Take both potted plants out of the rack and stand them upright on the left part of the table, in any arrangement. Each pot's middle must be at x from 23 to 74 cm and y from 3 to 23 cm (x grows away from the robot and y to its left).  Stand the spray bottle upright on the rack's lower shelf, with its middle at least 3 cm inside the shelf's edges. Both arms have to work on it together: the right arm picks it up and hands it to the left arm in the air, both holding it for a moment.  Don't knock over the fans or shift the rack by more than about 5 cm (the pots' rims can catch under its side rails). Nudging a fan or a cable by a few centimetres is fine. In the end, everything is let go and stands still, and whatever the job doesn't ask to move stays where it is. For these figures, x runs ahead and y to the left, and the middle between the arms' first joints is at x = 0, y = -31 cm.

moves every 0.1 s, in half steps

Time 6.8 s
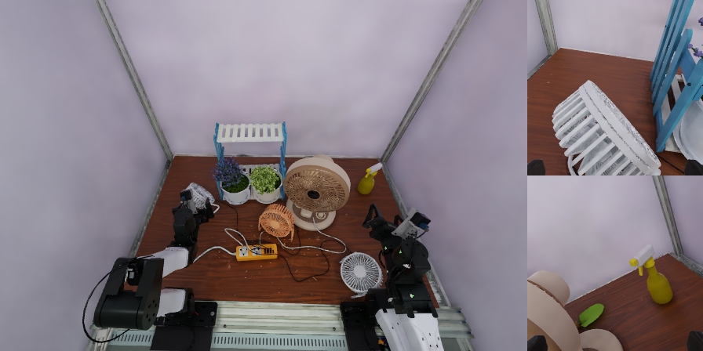C550 R600657345517505598590541483093 L437688376489526596599494513093

L507492496496510505500
L515482492493520510500
L524472489488532517491
L535466490487542523491
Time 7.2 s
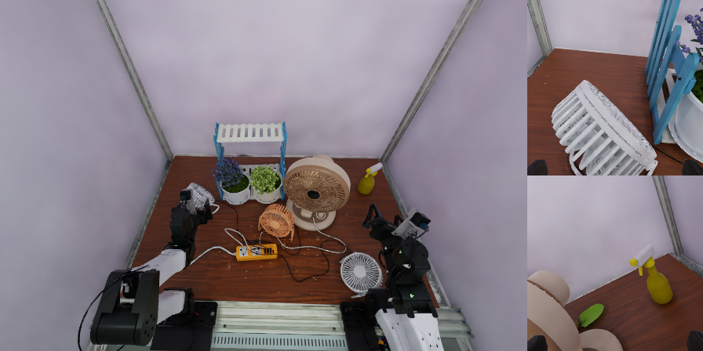C550 R600657345517505598590541483093 L438685374495528596600498506087

L546472493484548526489
L552486493479550527493
L559498493477552527491
L559498493477552527494
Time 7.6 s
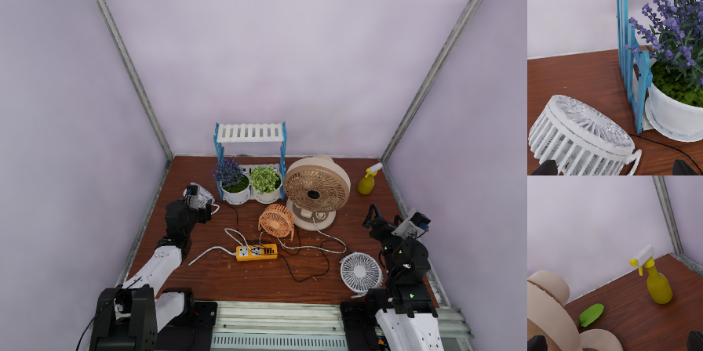C550 R600657345517505598590541483093 L444682374512536592598510484075

L559496493479552527491
L559494493482552526494
L559496493482552526491
L559502491480552525494
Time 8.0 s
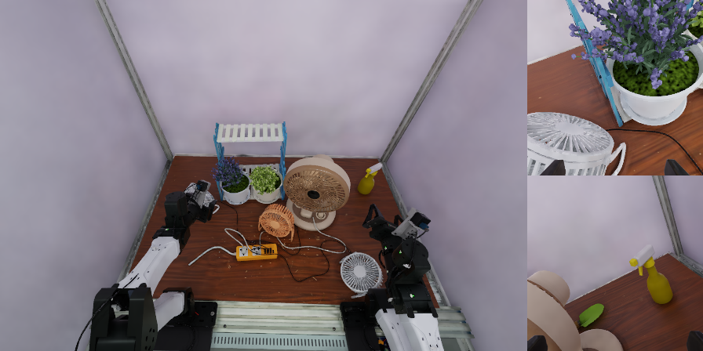C550 R600657345517505598590541483093 L451680374527547584590519461065

L561500492480552525491
L562498490482552526494
L562498488482552526491
L559500485482552526494
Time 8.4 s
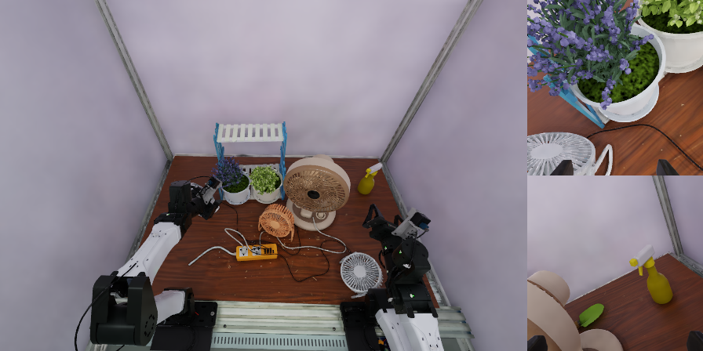C550 R600657345517505598590541483093 L458679375538558572576525440054

L559500485480552525491
L557500484480552523494
L543502484485538516500
L537502480485536514494
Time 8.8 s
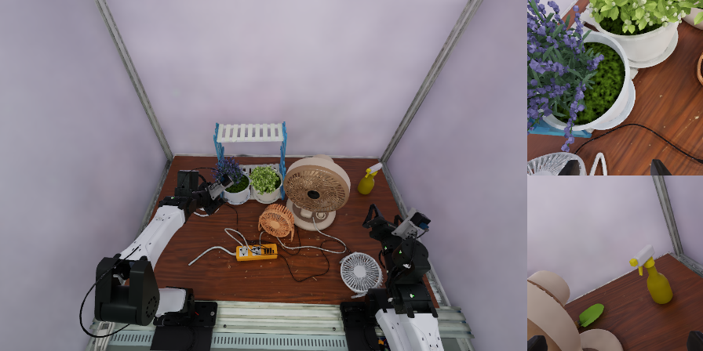C550 R600657345517505598590541483093 L465679375544568559559528424047

L536502480485534514494
L538496486488534513500
L531494487491526508500
L526498483490522505494
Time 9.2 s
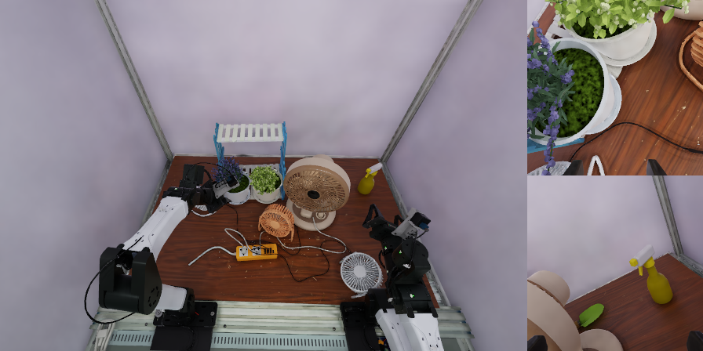C550 R600657345517505598590541483093 L469678374546573550547528416041

L526496485490522505494
L530494490490524505500
L532492491492524506500
L529494488490522505500
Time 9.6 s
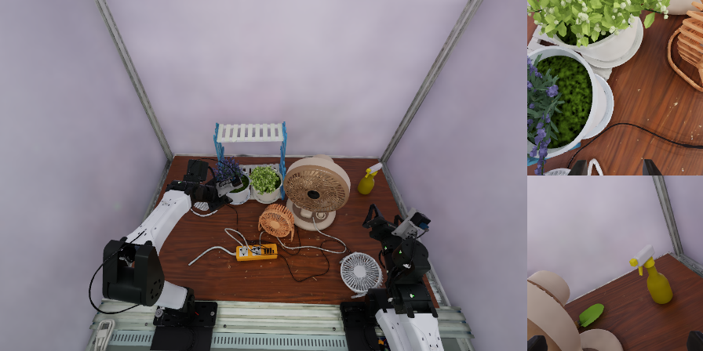C550 R600657345517505598590541483093 L472678374547577543539527412037

L522496488493516502500
L514496490494512500500
L511498491496508499500
L511496493496508499500
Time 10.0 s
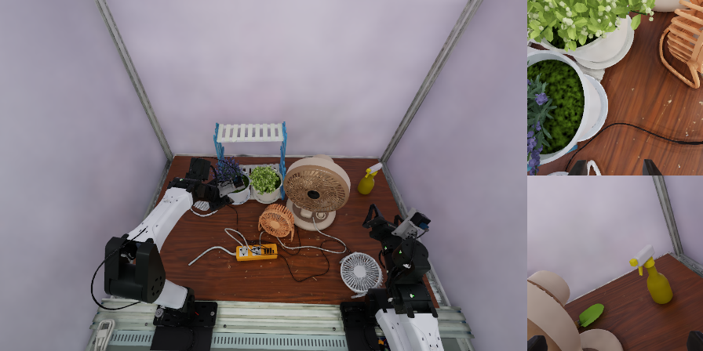C550 R600657345517505598590541483093 L472678373547579540535526410037

L512494495497506497500
L510494495497506497500
L507496496
L505498497
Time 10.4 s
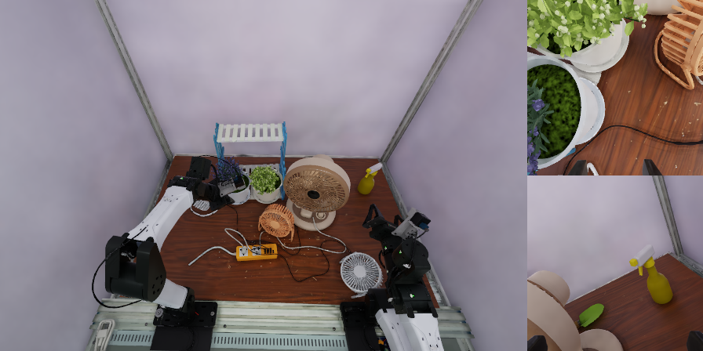C550 R600657345517505598590541483093 L473678373548579538533524409037

hold
hold
hold
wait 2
L499512523500504500500
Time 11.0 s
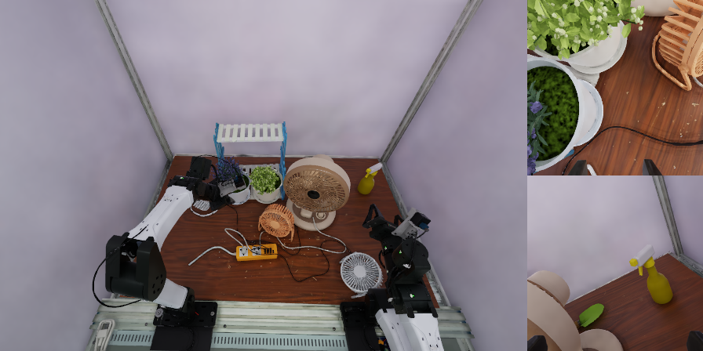C550 R600657345517505598590541483093 L474678373549579537532524408037

L497524543500508500500
L497538564502512501500
L496540568502512499500
L495526557506510500500
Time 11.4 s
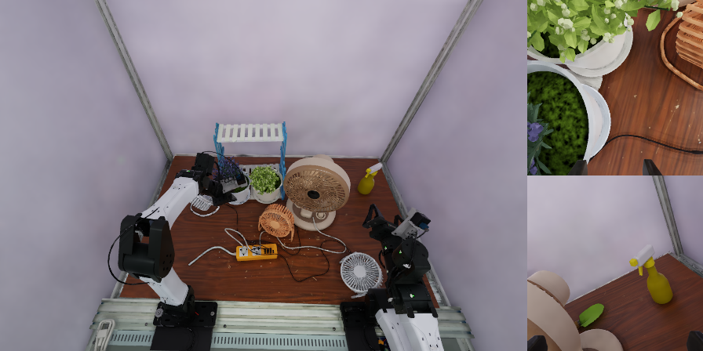C550 R600657345517505598590541483093 L475685380551580532527520406037

L503518545509508499500
L510516535509504499500
L509514526507502498500
L509516524507500498500
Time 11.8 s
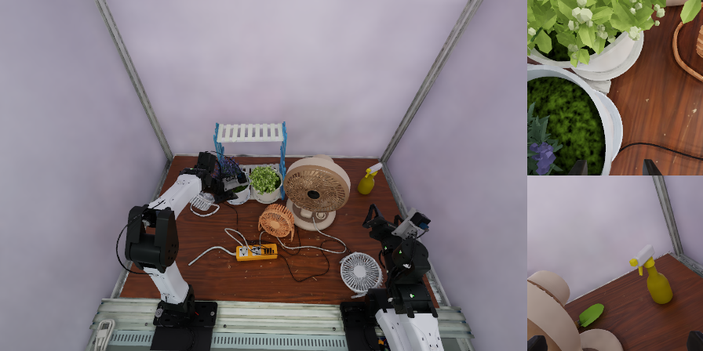C550 R600657345517505598590541483093 L475688385551580532525522406037

L513514521507500498500
L514514517
L509516511
L506518508
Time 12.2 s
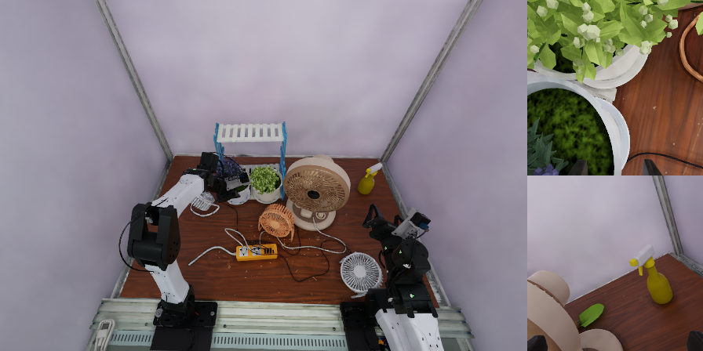C550 R600657345517505598590541483093 L477689387552578533523525406037

L506520508
L508526507
L508528507
L505526506
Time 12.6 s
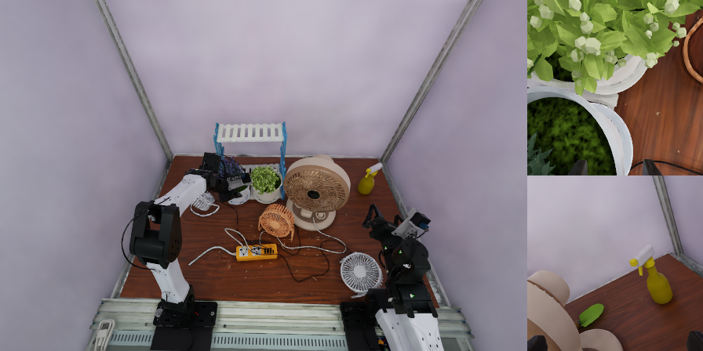C550 R600657345517505598590541483093 L479690388553578534522525406037

L499522502496494501500
L496518501496494501500
L496516501498494501500
L496516499498494501500
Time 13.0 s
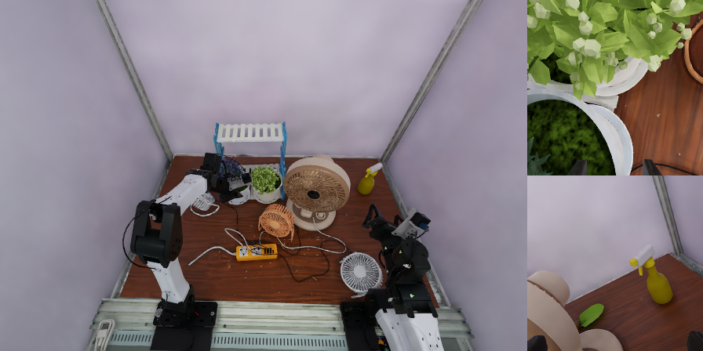C550 R600657345517505598590541483093 L479691389553578534523525406037

L496516499498494501500
L494514498
L494510500498496501463
L495506503499498502463
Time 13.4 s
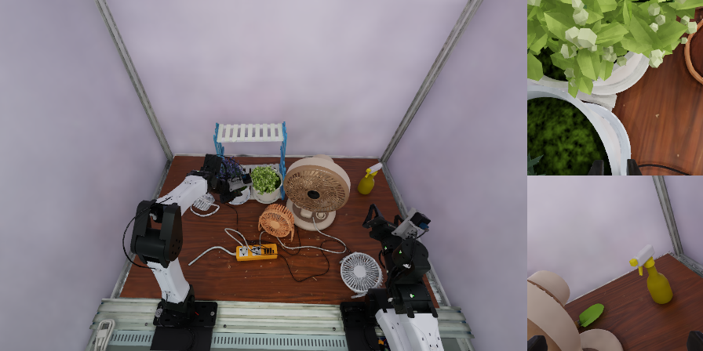C550 R600657345517505598590541483093 L479692389553578534524524406012

L496504501499498502485
L497506497498500501494
L497506497498500501494
L497506497498500501494
L497506497
L497506497
L497506497
L497506497
L497506497
L499506498
L499506496
L499506496
L499506498
L499504498
L499504498
L499504496
L499504498
L500498479
L501492463
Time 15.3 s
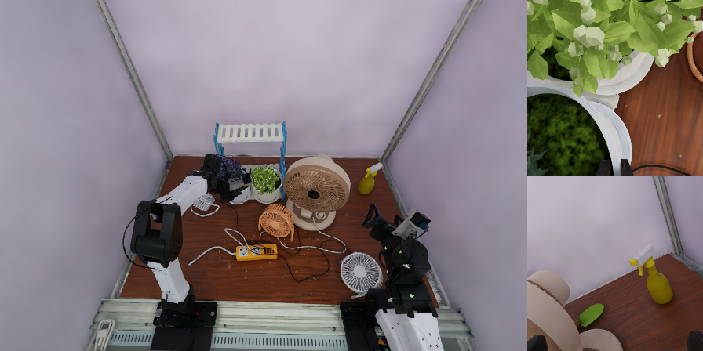C550 R600657345517505598590541483093 L479692389553578535524525406007

L499486448
L499480435
L509466423
L518450420
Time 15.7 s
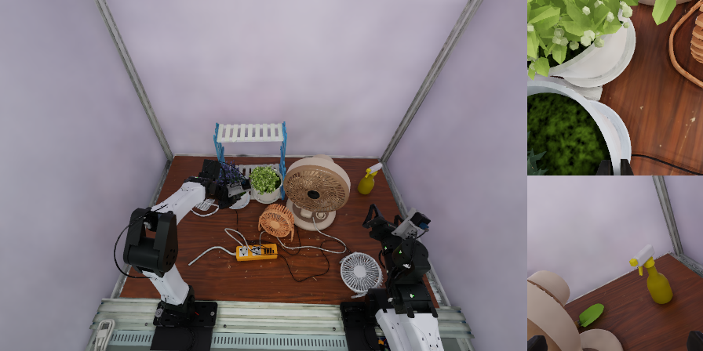C550 R600657345517505598590541483093 L479692380551579534524525406007

L519420418
L516392421504496495494
L486360437513492491494
L462330453527488487494
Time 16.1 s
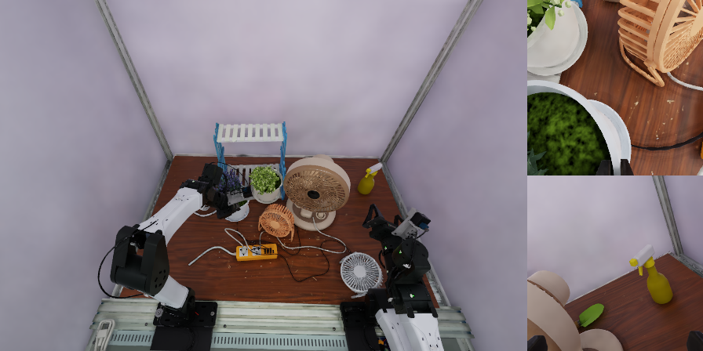C550 R600657345517505598590541483093 L478686365548584526524516404007

L470352480531492487494
L461342490533492487494
L454334492534494485494
L470354497533496487494
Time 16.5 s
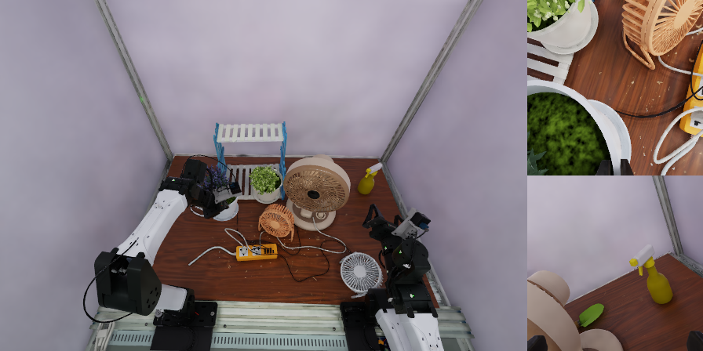C550 R600657345517505598590541483093 L468673361545584531533516407007

L453344509540496487494
L444342518540498487494
L460364521538502486494
L462386541536502490494
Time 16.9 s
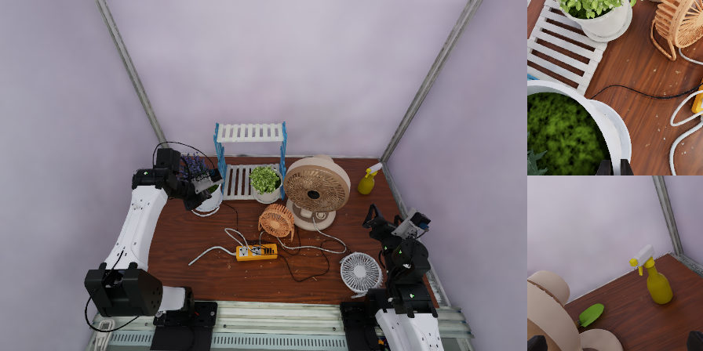C550 R600657345517505598590541483093 L457659362543581540541521411007

L477412549532508491494
L468416563530506490494
L471414560536504492494
L476412566540504493494
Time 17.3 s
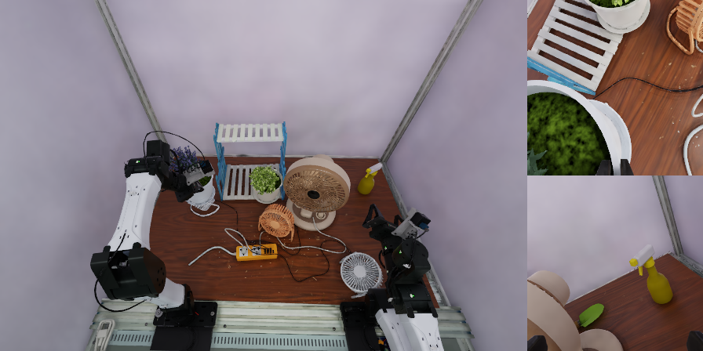C550 R600657345517505598590541483093 L449658369542582539544519412007

L480414571540506493494
L473418588540504493494
L479422577539504495494
L476422578539504497494
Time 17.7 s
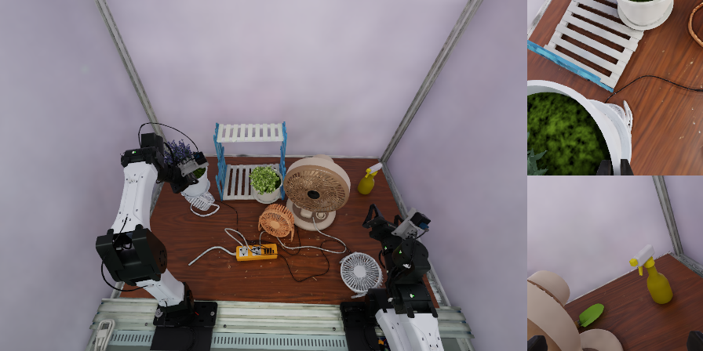C550 R600657345517505598590541483093 L443659378542582540547519414007

L475418582540504498494
L467414594542502498494
L472420579540502498494
L474428578539502497494
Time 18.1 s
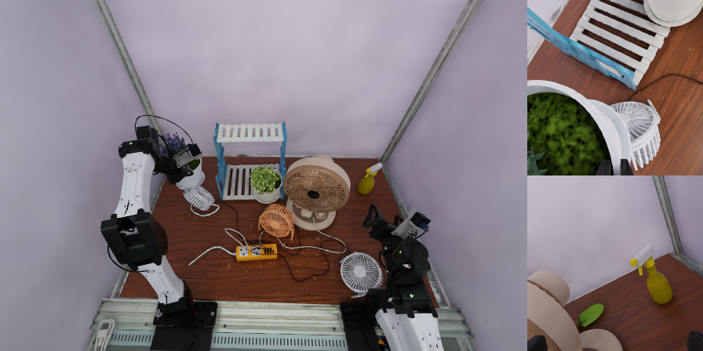C550 R600657345517505598590541483093 L437659388540581543550520416007

L474434580538502499494
L468436593538500499494
L474434578538500499494
L475446574538500499494
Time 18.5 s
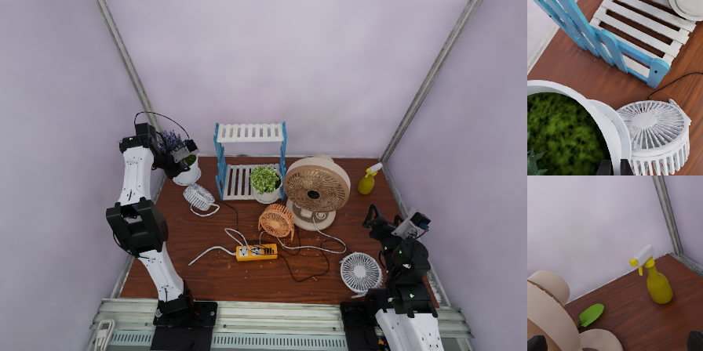C550 R600657345517505598590541483093 L431663397538581543552520417007

L476456572535498500494
L471468581535496500494
L475464576534498500494
L477476568531496501494
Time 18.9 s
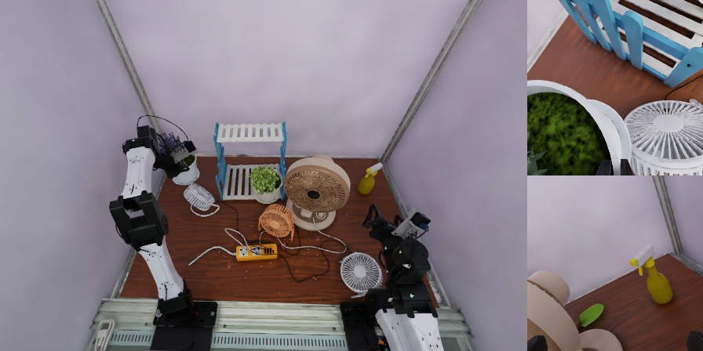C550 R600657345517505598590541483093 L427671403538582543554518418007

L479478563529494501494
L478486566531494501494
L479480561531494501494
L477494562529494502494
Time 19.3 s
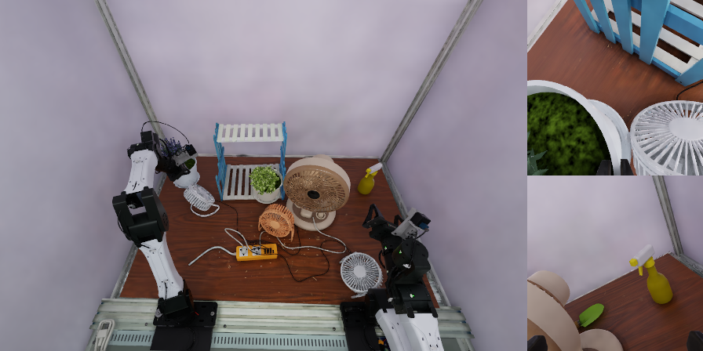C550 R600657345517505598590541483093 L424680407537583542557516420007

L475498561528492504494
L473504567528492504494
L477490562529494502494
L479486561530494503494
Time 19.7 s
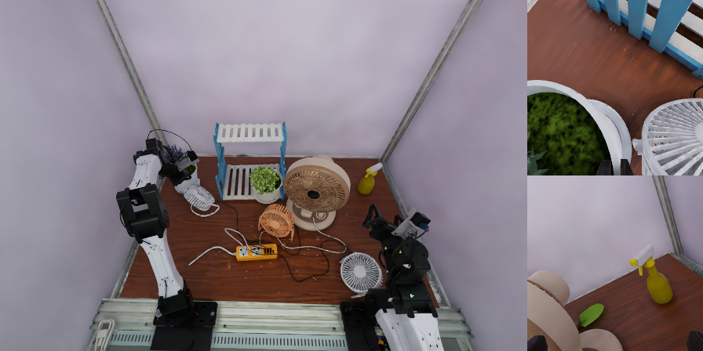C550 R600657345517505598590541483093 L422692409536584540560512421007

L482478557530496503494
L483474555532496504494
L484476552529498502494
L487476544527498502494
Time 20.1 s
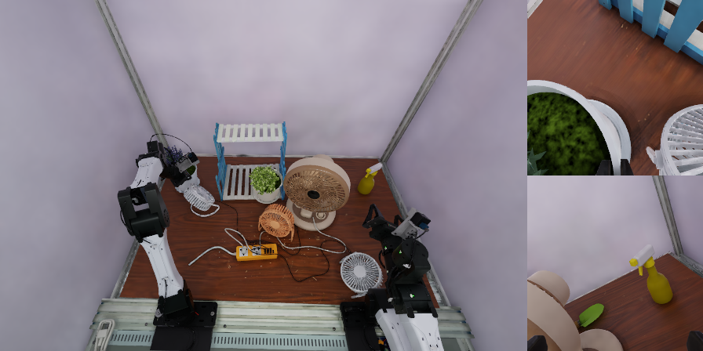C550 R600657345517505598590541483093 L421695412534583544561517422007

L489480536523498501494
L493486531518498501494
L494488527516498501494
L495492524515498500494
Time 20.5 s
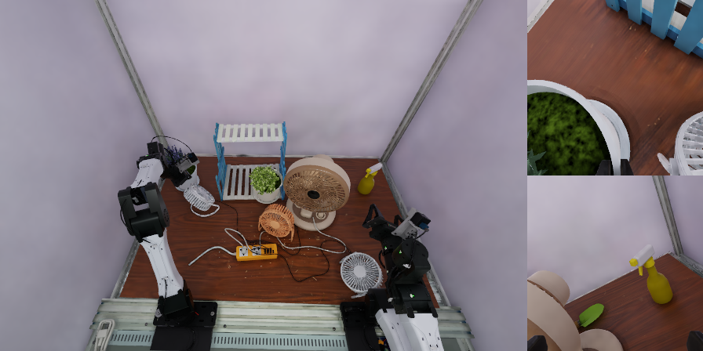C550 R600657345517505598590541483093 L420696414534581548561520423007

L494496521513498500494
L495500517511498499494
L496502513509498499494
L496502511506498500494
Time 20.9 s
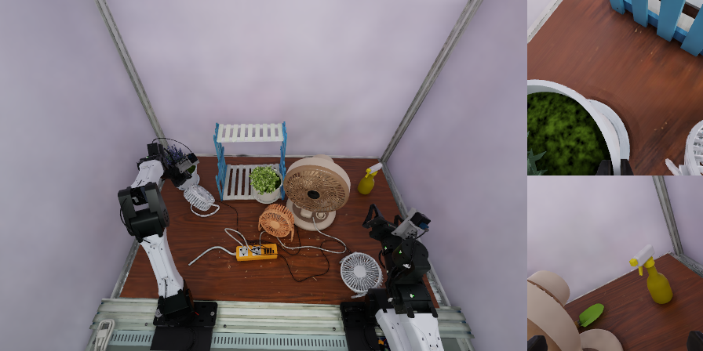C550 R600657345517505598590541483093 L420697416534580550560522424007

L497500510504498499494
L497500510
L499500510
L497500510504498499530
L497500510504498499530
L499498510504498499522
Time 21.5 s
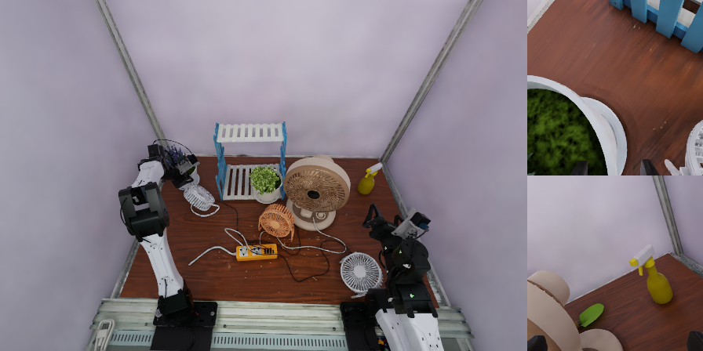C550 R600657345517505598590541483093 L420699415534580549561521423035

L498484512508498500500
L500484508506498500500
L500484506
L501486504
